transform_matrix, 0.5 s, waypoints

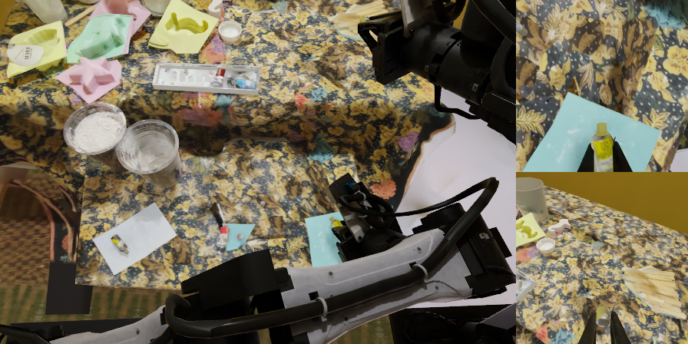R 419 -133 249, 83 37 -41, 44 -89 9, 11. L 185 -121 29, 47 27 -84, 52 -85 2, 13. Camera 71 40 562, 39 -3 -92, -3 -100 2
right matrix: 0.337 0.443 0.831 0.419 0.257 -0.892 0.372 -0.133 0.906 0.088 -0.415 0.249; gripper: 0.011
left matrix: 0.714 0.523 0.466 0.185 0.449 -0.852 0.268 -0.121 0.537 0.018 -0.843 0.029; gripper: 0.013

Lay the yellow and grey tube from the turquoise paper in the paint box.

right gripper: 0.005
left matrix: 0.958 0.100 0.270 0.224 0.093 -0.995 0.037 -0.081 0.272 -0.010 -0.962 0.086; gripper: 0.009
